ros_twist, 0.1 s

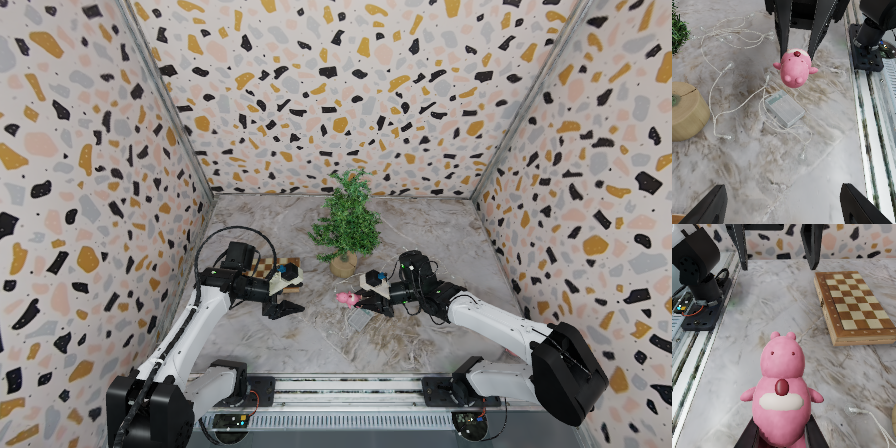R 193 -18 158, 0 91 -42, 100 -1 -2, 27. L 188 139 187, 9 -85 -51, -99 -15 7, 66. Camera -130 67 873, 64 -3 -77, 0 -100 4

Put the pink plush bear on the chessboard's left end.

right_twist: {linear: {x: 0.000, y: 0.000, z: 0.000}, angular: {x: 0.00, y: 0.00, z: 0.00}}
right_gripper: {position: 0.022}
left_twist: {linear: {x: 0.004, y: -0.053, z: -0.004}, angular: {x: -0.08, y: 0.01, z: -0.07}}
left_gripper: {position: 0.065}
